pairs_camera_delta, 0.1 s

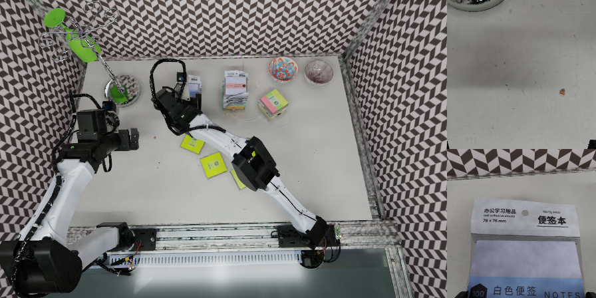R -137 -203 923, 4 -61 79, 100 6 0, 76. L -334 -46 817, -1 -25 97, 100 -2 1, 94. Camera 891, 0 -34 -94

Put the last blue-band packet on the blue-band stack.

R: position x=+0 y=-3 z=+28 rotation rx=-1.6 ry=+0.7 rz=-1.8 grip=-10 | L: rotation rx=+0.0 ry=+0.0 rz=+0.0 grip=+1
